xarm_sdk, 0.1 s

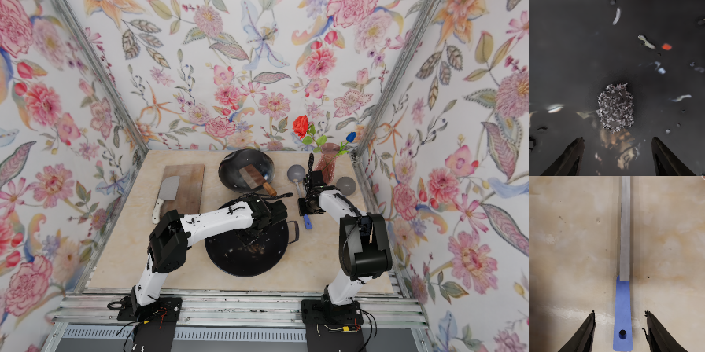R 366 -253 60, 34 6 -94, 14 -99 -1, 50. L 242 -18 81, 22 19 -96, 65 -76 0, 62. Camera -124 -72 875, 64 0 -77, 1 -100 1
right.set_servo_cartesian([366.2, -252.6, 59.6, -179.2, -19.9, 8.0])
right.set_gripper_position(459)
left.set_servo_cartesian([242.4, -18.4, 81.3, 179.9, -16.7, 40.4])
left.set_gripper_position(560)

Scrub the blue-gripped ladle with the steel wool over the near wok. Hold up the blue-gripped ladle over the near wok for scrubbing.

right.set_servo_cartesian([368.3, -255.1, 61.8, -179.7, -20.4, 7.6])
right.set_gripper_position(456)
left.set_servo_cartesian([242.5, -18.4, 81.4, 179.8, -16.7, 40.4])
left.set_gripper_position(563)
